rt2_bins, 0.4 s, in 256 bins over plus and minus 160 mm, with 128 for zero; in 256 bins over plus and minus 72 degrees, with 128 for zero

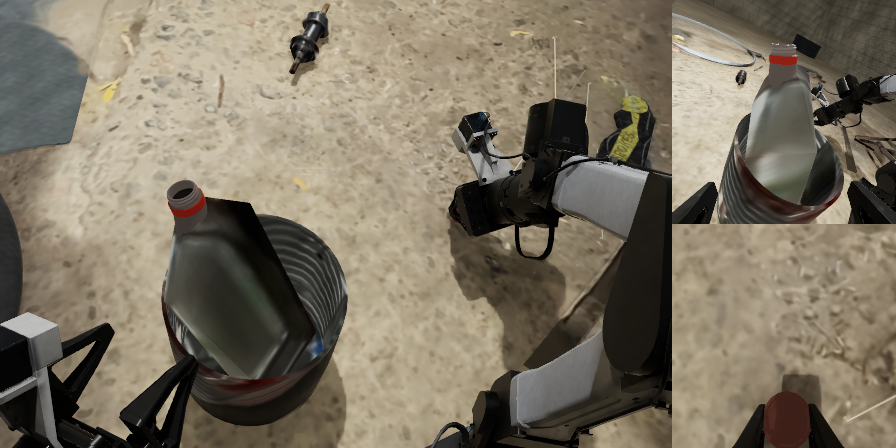R 292 -448 47, 47 -1 -88, -3 -100 0, 31. L 185 7 220, 60 -80 -11, -70 -58 41, 95. Camera 0 -9 717, 42 -32 -85, -41 -90 14

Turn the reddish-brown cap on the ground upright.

0 130 130 134 128 157 128 187 128 128 128 128 128 128 0
